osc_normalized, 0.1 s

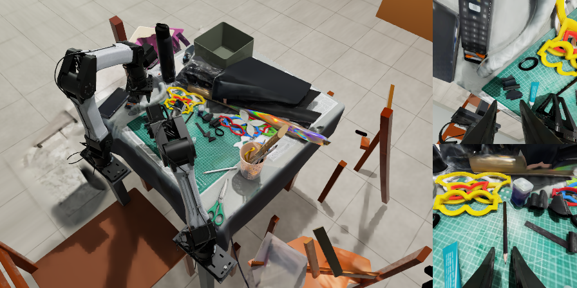R 318 159 14, 73 19 -65, 24 -97 -1, 29. L 273 321 94, -1 0 -100, 67 -74 -1, 37. Camera -228 -502 1060, 44 38 -81, 66 -75 0

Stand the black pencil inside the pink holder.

[0.000, 0.000, 0.000, 0.000, 0.000, 0.000, 0.49, 0.000, 0.000, 0.000, 0.000, 0.000, 0.000, 0.21]
